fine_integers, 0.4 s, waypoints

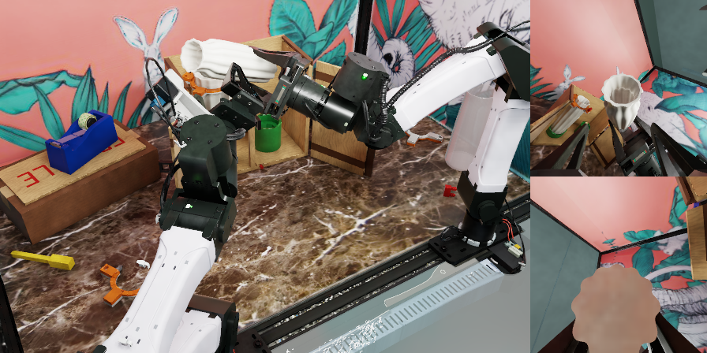R 263 72 369, 76 57 32, 4 46 -89, 57. L 205 161 382, 84 -45 29, -51 -51 69, 86. Camera -474 480 797, 67 -40 -62, -51 -86 0
26323,7217,36896,-10094,7467,-4996,5682,20480,16115,38238,14343,2221,15594,8638

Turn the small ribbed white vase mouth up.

26320,7209,36892,-10135,7411,-5018,4140,22784,14511,40838,13813,1990,15157,8666
